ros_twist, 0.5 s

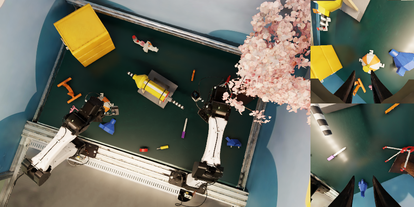R 372 -271 162, 8 2 -100, 88 -48 6, 39. L 241 229 146, 48 -9 -87, -85 -31 -43, 37. Camera 173 -67 1404, 12 4 -99, 30 -95 0

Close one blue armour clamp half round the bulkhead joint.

right_twist: {linear: {x: -0.047, y: -0.127, z: -0.027}, angular: {x: -0.36, y: 0.22, z: -0.11}}
right_gripper: {position: 0.035}
left_twist: {linear: {x: -0.072, y: 0.046, z: -0.041}, angular: {x: -0.19, y: 0.33, z: 0.25}}
left_gripper: {position: 0.034}
